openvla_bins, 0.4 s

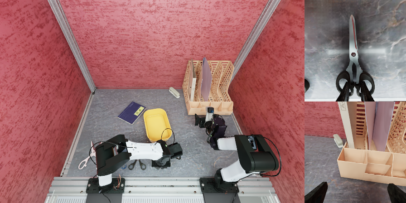R 338 88 930, -10 -56 82, 99 -10 5, 92. L 46 368 819, -1 60 80, 100 1 0, 20. Camera 892, 1 -63 -78

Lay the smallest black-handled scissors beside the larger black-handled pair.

128 128 128 128 128 128 254 123 131 130 126 123 131 0
